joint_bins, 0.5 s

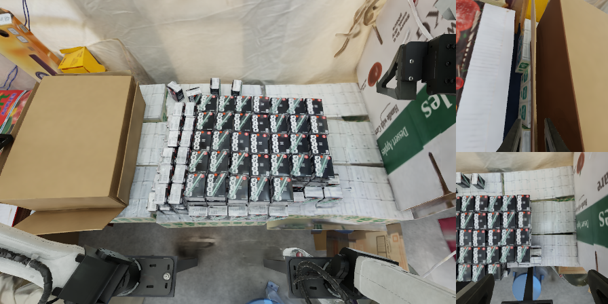R joints -13 77 98 -84 -6 -11, 275 -278 392, 46 -1 -89, -2 -100 0, 94. L joints 65 139 111 -53 48 50, 324 624 137, 72 -22 -66, 3 -94 34, 24. Camera 44 3 642, 43 1 -90, 1 -100 -1

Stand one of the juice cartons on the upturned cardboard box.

128 128 128 128 128 128 255 126 120 177 76 126 124 95
